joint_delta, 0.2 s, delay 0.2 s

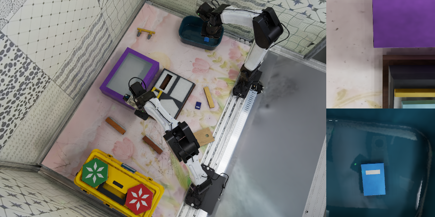R joints -20 93 61 -48 12 54, 282 -442 73, 6 -25 -97, -97 -25 0, 39. L joints -29 122 96 -55 -6 -25, 400 107 55, 17 0 -99, -5 -100 0, 0. Camera 158 376 1189, 14 -28 -95, -89 -45 0

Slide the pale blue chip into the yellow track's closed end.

R500500500499500500501 L500503506498504502540
